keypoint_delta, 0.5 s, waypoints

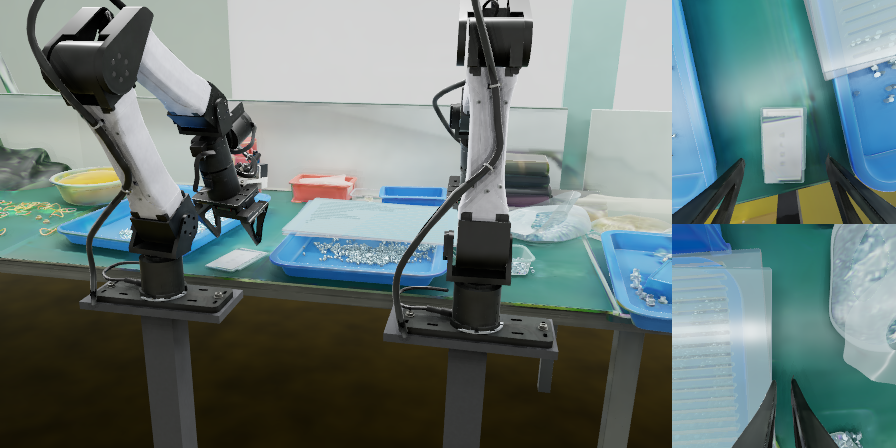R 262 375 1170, 11 91 39, 97 -1 -25, 13. L -178 365 1086, 16 94 29, 88 0 -48, 82. Camera 418, 0 30 95, 100 0 0

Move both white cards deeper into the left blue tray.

R502500499504501498495502500 L498529494502500499494498503
